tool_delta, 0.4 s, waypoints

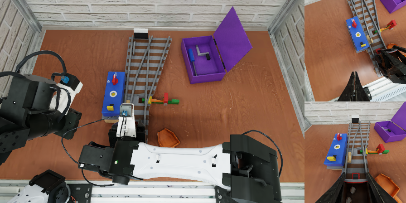R -65 586 216, 3 52 85, 100 -1 -4, 47. L -214 515 209, 19 86 48, 93 0 -38, 0. Camera 716, 0 90 44, 100 0 0

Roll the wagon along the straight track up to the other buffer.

R505498497501500501497 L500500500500500500500
